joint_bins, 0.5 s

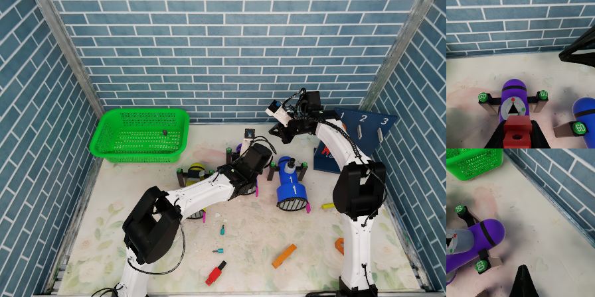R joints 7 132 123 -46 -34 -39, 557 -143 158, 41 62 -67, 83 -55 0, 0. L joints -47 117 90 -9 -34 -23, 445 -43 170, 87 -11 -48, -12 -99 2, 23. Camera -106 45 886, 63 0 -78, -1 -100 0

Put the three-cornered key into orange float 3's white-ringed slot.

128 128 128 128 128 128 0 128 128 128 127 127 128 0
